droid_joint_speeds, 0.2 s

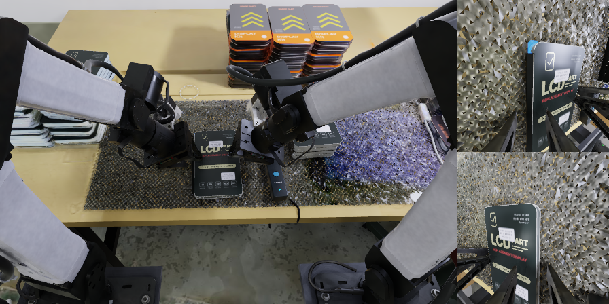R joints 28 96 43 -10 -16 34, 284 -18 26, 25 46 -85, 3 -88 -47, 36. L joints -14 92 39 -17 26 -23, 275 87 24, 20 -49 -85, 3 -86 51, 35. Camera -103 16 547, 60 -2 -80, -2 -100 0

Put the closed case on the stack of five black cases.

[0.00, -0.01, 0.03, -0.03, -0.01, 0.01, 0.62, -0.01, 0.00, 0.00, 0.00, 0.00, -0.01, 0.63]
